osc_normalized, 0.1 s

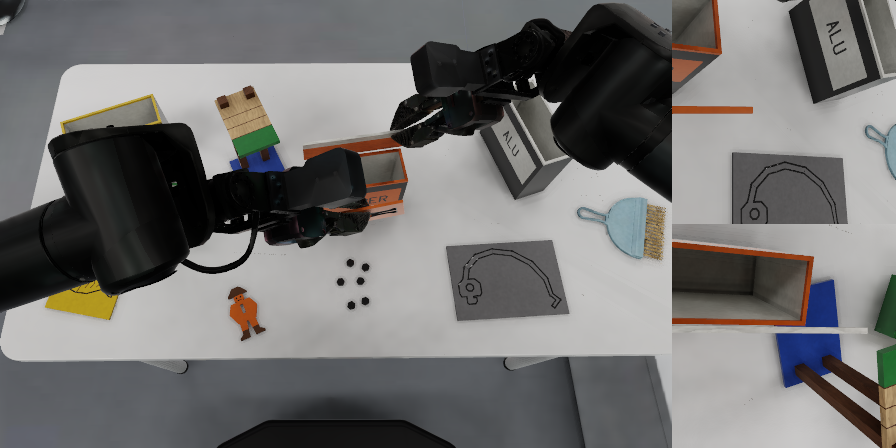R 539 -86 218, 14 53 -84, 95 16 26, 4. L 410 -30 227, 29 -61 -74, -96 -18 -23, 4. Camera 145 8 848, 37 -1 -93, 0 -100 1

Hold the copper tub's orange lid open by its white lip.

[0.000, 0.000, 0.000, 0.000, 0.000, 0.000, 1.00, 0.096, 0.018, 0.020, 0.082, -0.053, 0.024, 1.00]
